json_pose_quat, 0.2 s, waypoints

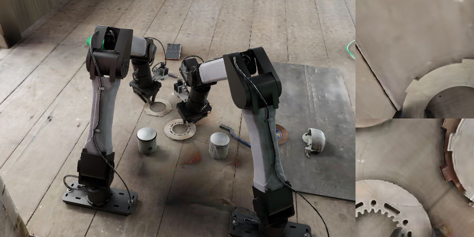R 359 50 12, 20 20 -96, 68 -73 -1, 30. L 448 221 5, 15 -7 -99, -42 -91 0, 21. Camera -506 -101 787, 74 16 -66, 22 -98 0
{"right": {"position": [0.359, 0.050, 0.012], "rotation": [0.057, -0.921, -0.363, -0.132], "gripper": 0.030}, "left": {"position": [0.448, 0.221, 0.005], "rotation": [0.018, 0.973, -0.216, 0.082], "gripper": 0.021}}

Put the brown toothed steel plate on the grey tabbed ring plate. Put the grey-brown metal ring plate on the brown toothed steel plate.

{"right": {"position": [0.392, 0.044, 0.072], "rotation": [0.061, -0.919, -0.358, -0.151], "gripper": 0.022}, "left": {"position": [0.443, 0.220, 0.000], "rotation": [0.021, 0.972, -0.219, 0.081], "gripper": 0.013}}
